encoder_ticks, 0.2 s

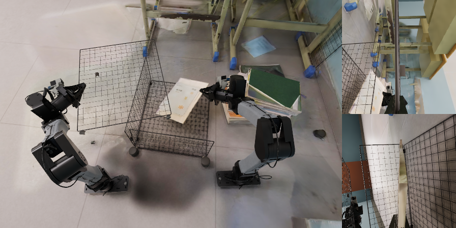R joints 3 92 51 6 -46 61, 404 -166 171, 53 75 -40, -19 -35 -92, 5. L joints 36 87 47 40 76 -91, 379 377 284, 75 -66 0, 1 1 100, 3. Camera -128 19 960, 46 -3 -89, -5 -100 0
2084,3097,2629,2119,1524,2738,5,2452,3042,2588,2502,2917,1018,3

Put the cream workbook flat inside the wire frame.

2138,3300,2781,2003,1395,2564,0,2452,3042,2588,2502,2917,1018,0
